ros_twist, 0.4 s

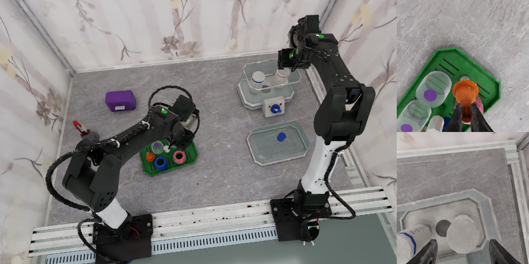R 516 -361 176, 52 -5 -85, -10 -99 0, 62. L 273 76 82, 17 -15 -97, -65 -76 0, 11. Camera -108 42 872, 46 -3 -89, -11 -99 -2

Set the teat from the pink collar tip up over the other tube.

right_twist: {linear: {x: 0.000, y: 0.000, z: 0.000}, angular: {x: 0.00, y: 0.00, z: 0.00}}
right_gripper: {position: 0.062}
left_twist: {linear: {x: -0.003, y: 0.002, z: -0.015}, angular: {x: 0.03, y: 0.04, z: -0.01}}
left_gripper: {position: 0.000}
